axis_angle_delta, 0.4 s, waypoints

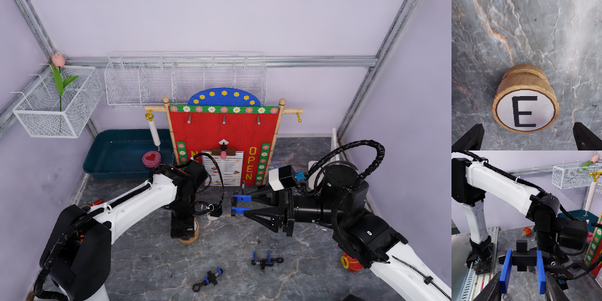R 196 -51 353, 16 98 -14, 98 -18 -10, 38. L 279 121 90, 1 0 -100, -100 -3 -1, 89. Camera -57 18 817, 66 -4 -75, -3 -100 2

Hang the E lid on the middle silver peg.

right position: 0.0 0.0 0.0; rotation: -0.38 0.46 0.80 0.1; gripper: 2.4
left position: 0.4 -0.1 -3.2; rotation: -0.26 -0.80 0.54 1.0; gripper: 9.0
